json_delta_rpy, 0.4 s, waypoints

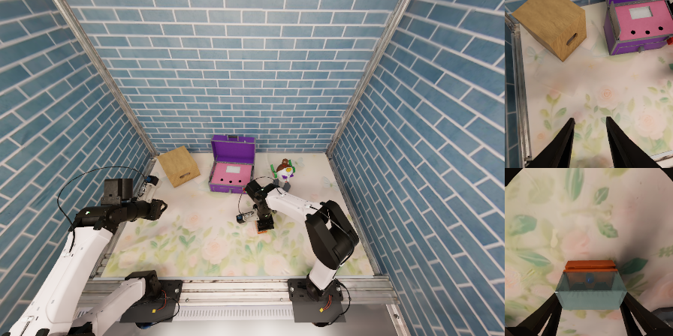R 252 -112 47, 0 3 -100, 98 19 1, 73. L 260 295 196, 56 -12 -82, -21 -98 0, 43. Camera -54 -58 801, 64 -1 -77, -1 -100 1

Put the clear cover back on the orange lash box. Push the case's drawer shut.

{"right": {"position": {"x": 1.7, "y": 1.1, "z": -0.1}, "rotation": {"roll": 0.0, "pitch": 0.3, "yaw": -0.1}, "grip": 0.78}, "left": {"position": {"x": 0.0, "y": -0.1, "z": 0.1}, "grip": 0.48}}
